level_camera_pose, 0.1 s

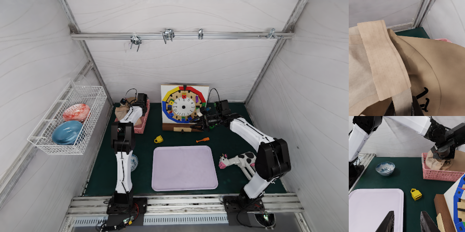R 99 630 468, -97 26 -2, -3 -1 100, 34. L -319 766 689, -66 59 47, 40 -24 88, 13. Camera 881, 0 77 64, 100 0 0
R525658367403526498497499600034 L420692422434559547540476588013

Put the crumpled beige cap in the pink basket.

R525657367403526498497499600035 L421694422435560546540477588000
